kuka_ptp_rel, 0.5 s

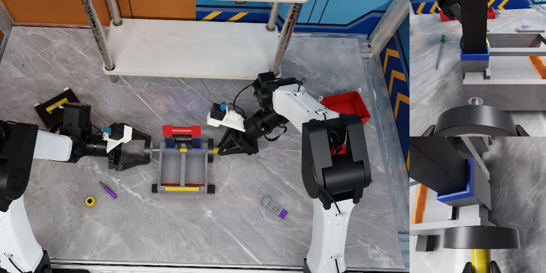R joints 13 124 87 -61 -48 -73, 331 -96 43, -27 70 -66, 93 1 -37, 16. L joints -7 117 47 15 75 58, 326 101 39, 3 -98 -21, -100 -2 -6, 64. Camera -43 -40 890, 43 -1 -90, 2 -100 2

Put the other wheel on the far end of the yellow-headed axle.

R: PTP_REL {A1 0.03, A2 0.04, A3 0.04, A4 -0.34, A5 -0.22, A6 -0.19}
R: GRIP(1.5)
L: PTP_REL {A1 -2.85, A2 0.71, A3 -1.35, A4 9.54, A5 -1.85, A6 -7.86}
L: GRIP(51.2)
